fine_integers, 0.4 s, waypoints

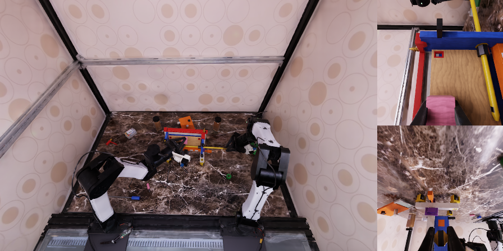R 357 -272 121, 6 57 -82, -100 9 -2, 15. L 360 -29 182, 67 -75 0, 0 -1 -100, 30. Camera -121 -72 885, 64 2 -77, 2 -100 -1
35683,-27197,12052,-17828,19344,5398,1462,35961,-2883,18192,-6891,17930,-18018,2989

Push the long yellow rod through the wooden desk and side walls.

35725,-26288,12253,-17954,19253,5239,1242,35998,-2876,18279,-6806,17945,-18091,0
